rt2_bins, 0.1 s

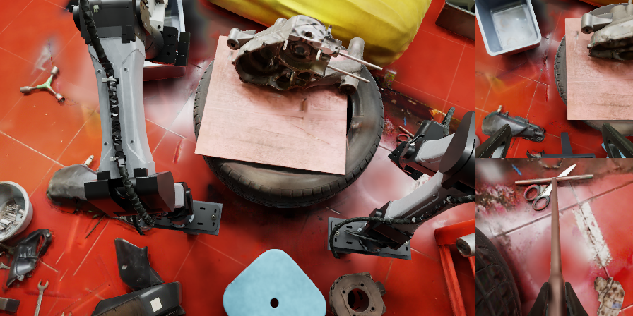R 257 -394 159, 32 -33 -89, -67 -74 3, 18. L 279 290 534, 50 -1 -87, -1 -100 0, 93. Camera -142 80 1066, 36 4 -93, 12 -99 0

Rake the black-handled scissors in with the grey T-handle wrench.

0 129 135 139 138 128 124 242 128 128 128 128 128 128 0
